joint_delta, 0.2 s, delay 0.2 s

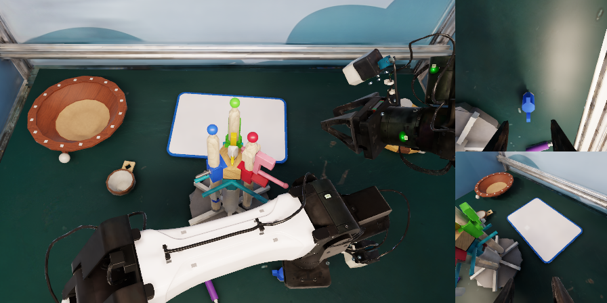R joints 3 77 67 -33 -38 -23, 361 -182 254, 55 64 -54, 72 -69 -9, 37. L joints -69 130 118 -74 1 19, 158 -125 90, 1 -8 -100, -100 -1 -1, 46. Camera 4 10 703, 54 -1 -84, -1 -100 1

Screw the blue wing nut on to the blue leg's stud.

R500500500500500500501 L506507476487495513499
